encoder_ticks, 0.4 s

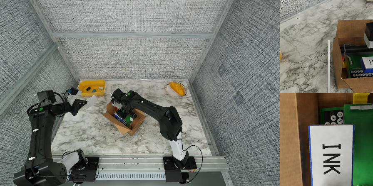R joints 51 116 105 -64 -7 0, 266 60 143, 7 27 -96, 79 -60 -11, 23. L joints 22 61 64 -54 51 44, 278 274 288, 65 -57 -50, -66 -75 0, 2. Camera -125 -52 873, 63 -1 -78, 0 -100 0
2628,3367,3245,1319,1971,2054,23,2300,2747,2773,1434,2628,2554,2

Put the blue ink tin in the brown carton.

2639,3374,3127,1456,1975,2061,12,2300,2747,2773,1434,2628,2554,0
